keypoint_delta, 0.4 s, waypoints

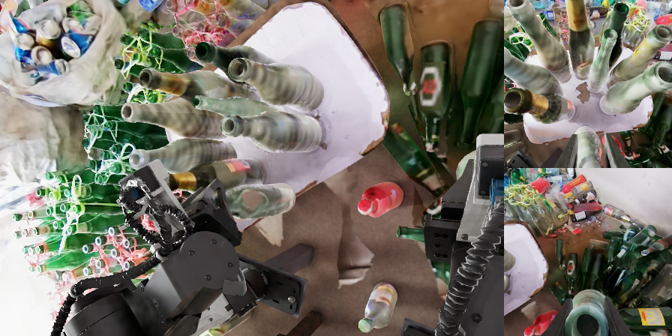R 18 435 -19, 2 65 76, 100 0 -3, 30. L -313 419 -53, -28 73 62, 91 -1 41, 26. Camera 694, -50 86 -4, 86 50 0

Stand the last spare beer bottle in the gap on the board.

R500500500505500500494500501 L506506518469484507485487501
